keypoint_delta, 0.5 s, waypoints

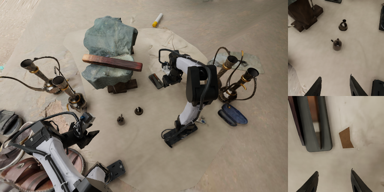R 160 770 500, -10 99 6, 91 7 42, 51. L -233 644 177, 49 70 52, 74 -2 -67, 44. Camera 823, 0 88 48, 100 0 0

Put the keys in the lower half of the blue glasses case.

R652474426511503481533495418 L500500500504500497497500504
